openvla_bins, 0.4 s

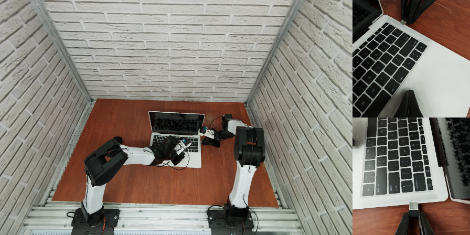R 171 149 1002, -66 41 64, 14 -76 63, 13. L 37 206 940, 61 15 78, 53 66 -54, 0. Camera 882, 2 -63 -78

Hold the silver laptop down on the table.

126 125 127 127 124 120 18 128 128 128 128 128 128 0
